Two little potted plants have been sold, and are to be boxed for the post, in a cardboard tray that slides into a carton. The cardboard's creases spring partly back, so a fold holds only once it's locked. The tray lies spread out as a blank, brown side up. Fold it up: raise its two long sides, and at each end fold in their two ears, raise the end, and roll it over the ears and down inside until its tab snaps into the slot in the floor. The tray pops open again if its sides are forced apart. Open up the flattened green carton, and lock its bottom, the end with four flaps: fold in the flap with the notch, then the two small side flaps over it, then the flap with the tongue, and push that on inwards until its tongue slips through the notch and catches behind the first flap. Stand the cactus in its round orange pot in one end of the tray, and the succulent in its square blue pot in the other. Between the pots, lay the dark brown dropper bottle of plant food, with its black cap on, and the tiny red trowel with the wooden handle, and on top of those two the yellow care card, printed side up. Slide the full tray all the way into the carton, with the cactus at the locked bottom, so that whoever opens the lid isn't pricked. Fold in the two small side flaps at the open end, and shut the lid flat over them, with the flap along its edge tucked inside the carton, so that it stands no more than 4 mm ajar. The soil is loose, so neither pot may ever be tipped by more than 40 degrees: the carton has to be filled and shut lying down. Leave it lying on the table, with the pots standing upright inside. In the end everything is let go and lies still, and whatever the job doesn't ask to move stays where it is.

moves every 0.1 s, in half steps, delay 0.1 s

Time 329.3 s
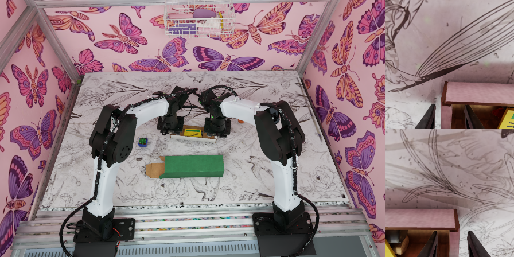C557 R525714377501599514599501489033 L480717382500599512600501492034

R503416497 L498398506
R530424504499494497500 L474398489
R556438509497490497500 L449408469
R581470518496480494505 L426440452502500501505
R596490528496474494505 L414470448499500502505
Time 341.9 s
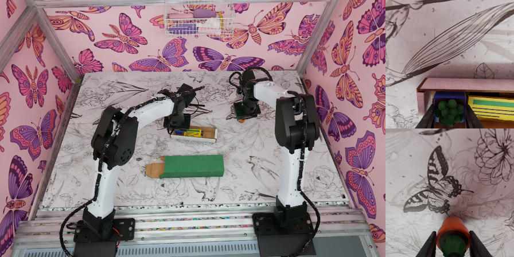C557 R556713398496598517598501518036 L487712383503598519600498492034

L494514492
L498508495
hold
hold
hold
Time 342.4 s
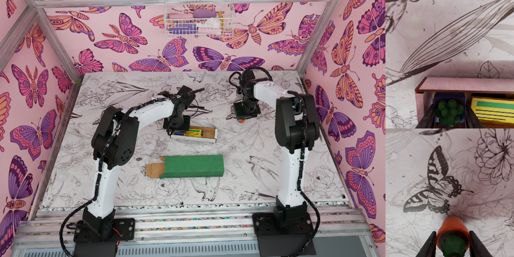C557 R556713398496598517598501518036 L487713382503598518600499492034

L500500500500502500507
hold
L500500500500502500514
L499498497
hold
L499498497498502499492
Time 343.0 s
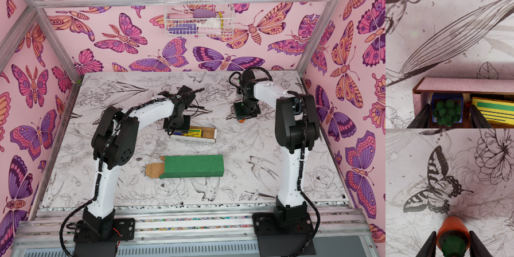C557 R556713398496598517598501518036 L487714382503598518600499492047

L499484497498502499492
L499470497498500499495
L498458499
L501446503
R501470498 L504420506
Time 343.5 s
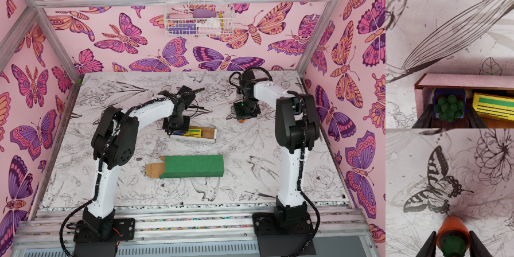C557 R556713398496598517598501518036 L486713381501599516600500491039

R501440498 L503400503
R492416493500506500490 L496408505506514494500
R485404484500512500490 L487428502510530491500
R464418464498516499490 L477448498510542489500
R448428450497518501490 L478460501510548484500
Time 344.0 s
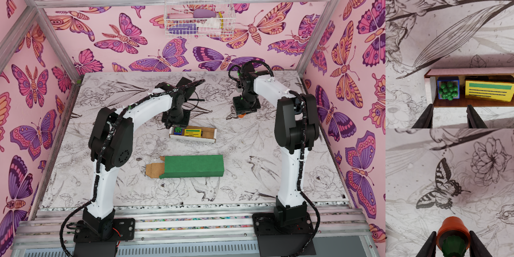C557 R555706399496598518599501516036 L487703382503598518599500486039

R435448443497518501490 L483462511513550481500
R430462445500520500490 L488460515516554478500
R432472448502522501490 L495456515517556476500
R434478447502524501490 L497454516519556475500
R439482446500526500490 L497456516519556475500
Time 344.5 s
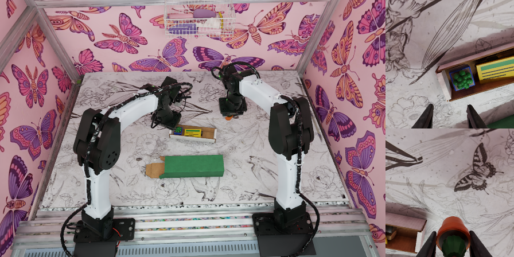C557 R538699391497598517600501509036 L479702381513598517590495456039

R440482447500526500490 L496458511519558477500
R440484447501526498490 L498460512519558477500
R440486449503526499490 L496460511519558477500
R451504459503526499490 L495460509519558475506
R464520470503526499490 L495460507519556477506
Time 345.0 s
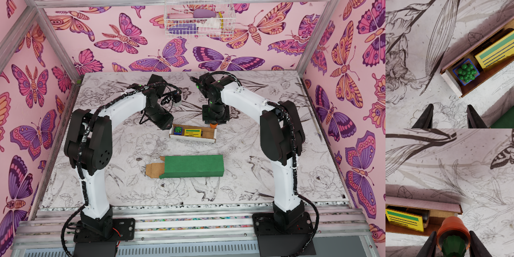C557 R521699381499599517600501499035 L475702382526595515571491430040

R487522483501522498490 L502460505516544478500
R505522493499516496490 L503460503516544478507
R512518496499512496490 L501462503516548478507
R514516496499508496490 L495464502517552476511
R514512496499504496490 L490468503515554476508
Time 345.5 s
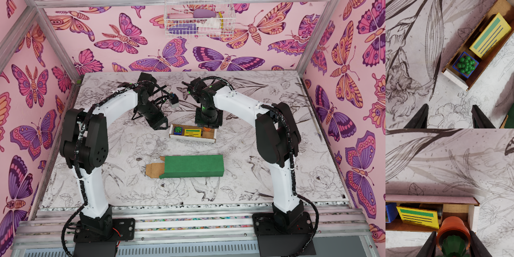C557 R516700379499598518599503490035 L471701384537592512549492413053

R515512495499504496490 L493470502515556476511
R515510495498502495490 L495474502513558477507
R512508496 L497480501511556476510
R509502499 L497484497508552477507
R507502498 L498482493507544479500
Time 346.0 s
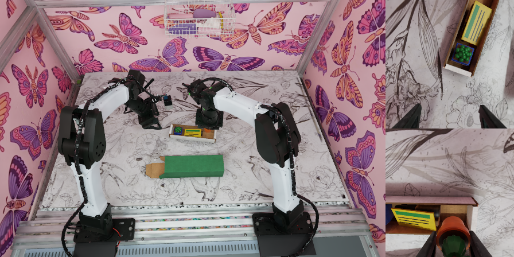C557 R517702378500598518599502489035 L467700385546588506519496402070

R507502498 L498480493507542481507
R504500499 L500480494507542479507
L499480496505538480500
L503482492502526482500
L505480491499516485500
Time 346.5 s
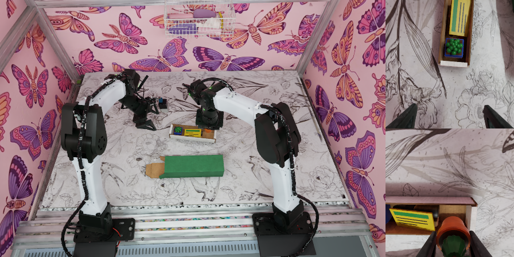C557 R517702378501598518599501489035 L464700386551586498495500400078

L510478491498508487500
L511478493496504486500
L511480498496502486500
L511480498496500486500
L509484499498500489500
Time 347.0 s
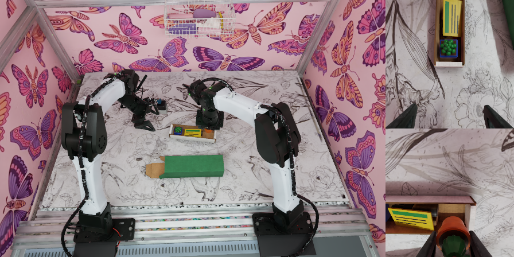C557 R518702378501598517599501489035 L464699385553585495490501401078

L505490498498498493500
L503494499
L502496501
hold
hold
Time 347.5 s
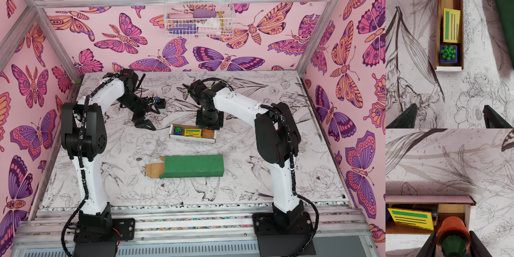C557 R518702378501598517599501489036 L465698384556583494490500401078

hold
R498506499
R496514499
R495520496
R496528494502502501490
R498536495
R499538497
R496536501
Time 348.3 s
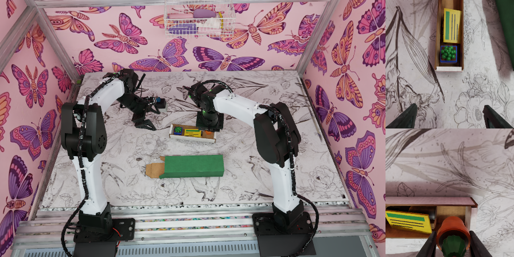C557 R518705377501598517599501489036 L465698384556582494490500400078

R497534501
R498532499
R498530499
R498530499
R498530499
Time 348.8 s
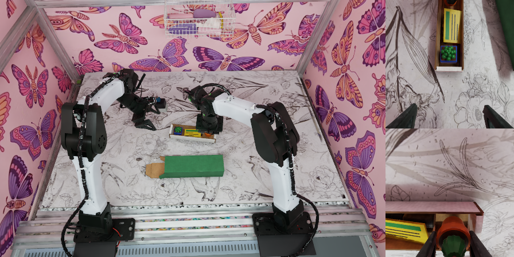C557 R518709377501598518599501489036 L465698384556582494490500400078

R499526497
R499520497
R499514497
R499512497
R501512496
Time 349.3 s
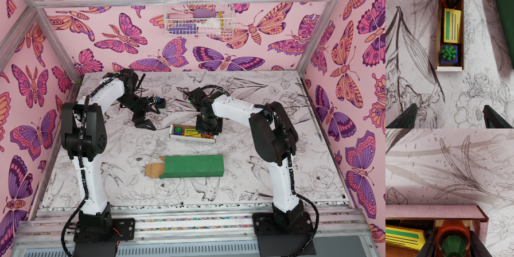C557 R517711378501598518599501489036 L465698385556582495490500400078

R501512496
R501510496
R499506497
hold
hold
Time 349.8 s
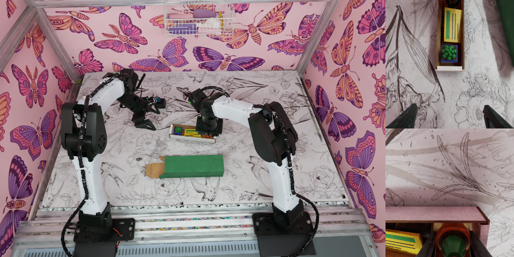C557 R518713377501598518599501488036 L465698385556583495490500400078

hold
hold
R499500497498500499507
hold
R500498500498500499514
R500496500
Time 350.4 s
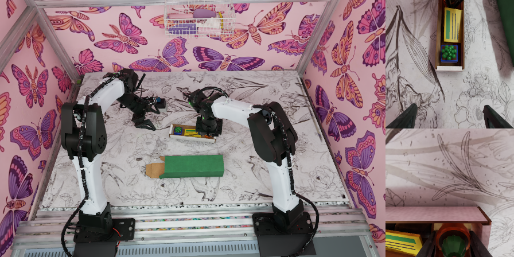C557 R517713377501598518599501488038 L465698385556583495490500400078

R500494500
R500492500500500500492
R499482502500500500491
R497472501502500501495
R497460503
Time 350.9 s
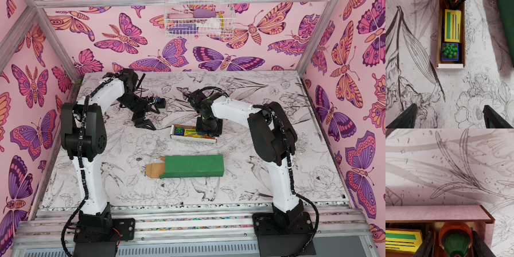C557 R518713377502599517599500488041 L465698385556583495490500400078

R499456504
R499460504
R497466503
R499472504
R497472503
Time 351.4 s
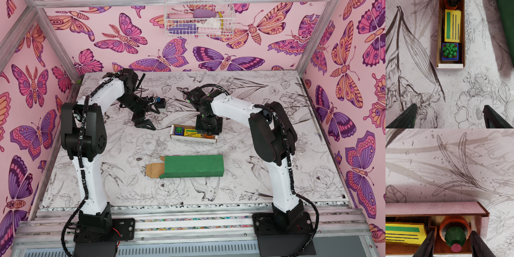C557 R518710377503599516599499488040 L465698385556583495490500400078

R496472505505500504540
R495472507505500504540
R495474507505500504530
R498480506505500504509
R499486502504500501505
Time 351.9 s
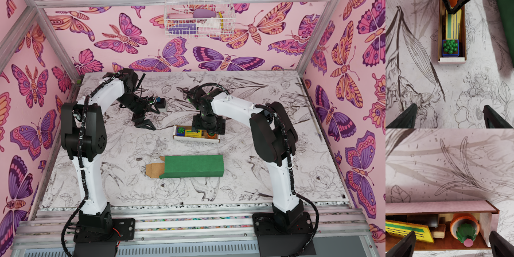C557 R517708377502599517599500488086 L465698385556583495490500400078

R499492502
R500500500
hold
R500510500
R500516500
R502522501
R503528499
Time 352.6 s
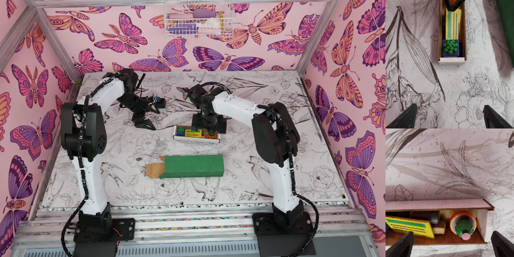C557 R517706377502598518599500488088 L465698385556583495490500400078

R503528497
R503532497
R503532499
R504532499
R505530498
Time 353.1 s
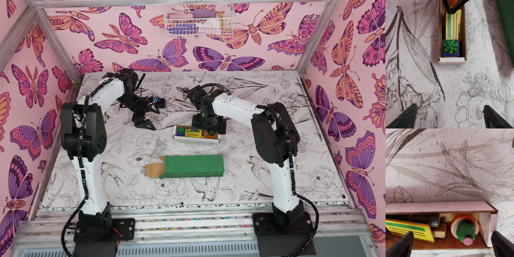C557 R517708378501598519599501488088 L465698385556583495490500400078

R505526498
R506526496
R506526496
R506526496
R505522498
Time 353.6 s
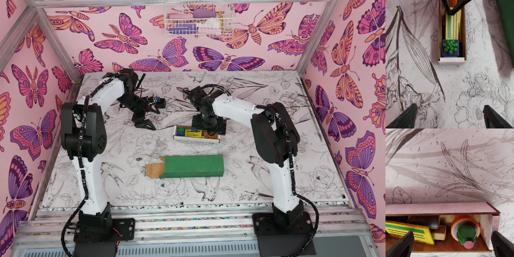C557 R517709378501598520599501488088 L465698385556583495490500400078

R505520498
R505520498
R503518497
R503518497
R503518497
R503518497
R503518497
R503518497
R503518497
R503518497
R503502497496498499500
R504484495496496499500
R502486494496496499500
R502486494496496499500
R506488496
R512488496
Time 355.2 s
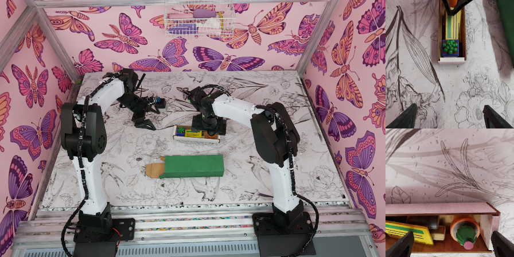C557 R517709377501598520599501489088 L465698385556583495490500400078

R515490493
R521490488
R520496490
R518500492
R513504492
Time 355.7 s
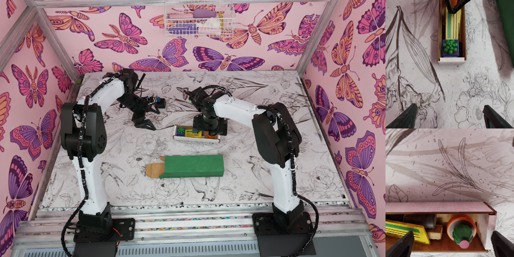C557 R518709377501598520599501490088 L465698385556583495490500400078

R513510492
R513514492
R513520492
R513518492494498498500
R513518492494498498500
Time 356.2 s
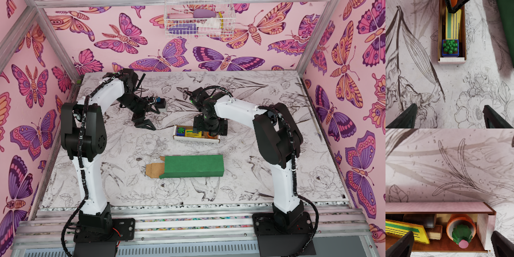C557 R519709377500598521599502490088 L465698385556583495490500400078

R513520492492498497500
R513520492492500497500
R513518492492500497500
R513520492492500497500
R513518492492500497500
R513518492492500497500
R513520492492500497500
R513518492492500497500
R513518492492500497500
R513518492492500497500
R513518492492500497500
R508500494492500497500
R501482498492500497500
R503478497490500486500
R503476497492500476500
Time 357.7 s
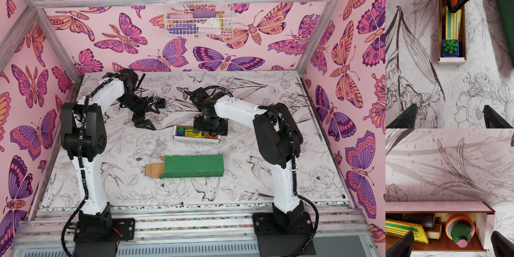C557 R519709377501598520599501490088 L465698385556583495490500400078

R506476494493500466500
R512480485491500459500
R513484481492502468500
R517486483493502478500
R520486486496504488500
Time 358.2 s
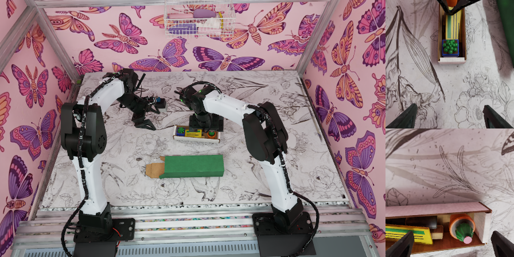C557 R517707378515597518599486491088 L465698385556583495490500400078

R513484494498504493500
R507490498
R505496498
R503504499
R503510499
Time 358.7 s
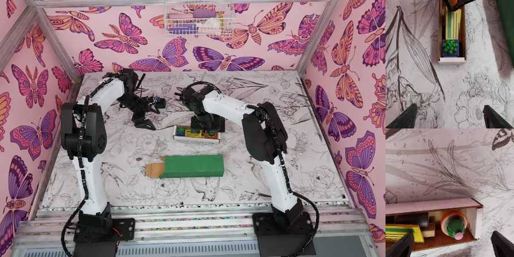C557 R519707377520597516598481490088 L465698385556583495490500400078

R503514499
R503520499
R503516499
R503512499
R503508499
